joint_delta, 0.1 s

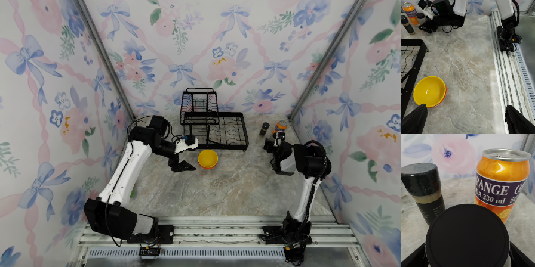R joints -8 127 47 65 0 0, 509 -376 41, 96 -14 -26, -14 -99 0, 84. L joints -12 80 85 -78 53 69, 228 117 294, -1 -81 -58, -100 0 1, 85. Camera -119 83 882, 63 0 -78, 0 -100 0

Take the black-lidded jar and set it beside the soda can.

R500458460483500500501 L500500500500500500501
